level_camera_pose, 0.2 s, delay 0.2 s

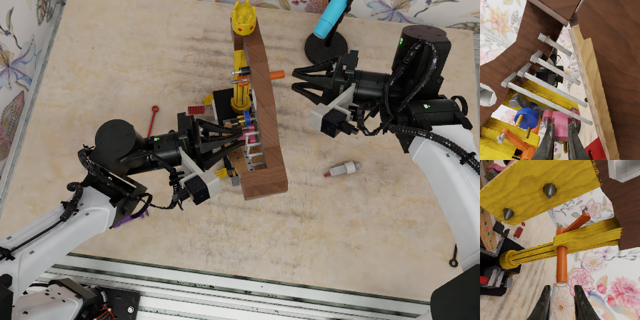R 100 518 278, -94 22 26, -7 -89 46, 23. L -10 529 177, 98 0 19, 10 86 -49, 13. Camera 764, -1 97 25, 100 1 0
R525629319406522526493411546023 L498632294598500519510586451013

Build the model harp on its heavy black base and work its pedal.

R525629319406522527492411546023 L497632294598500518509586450028
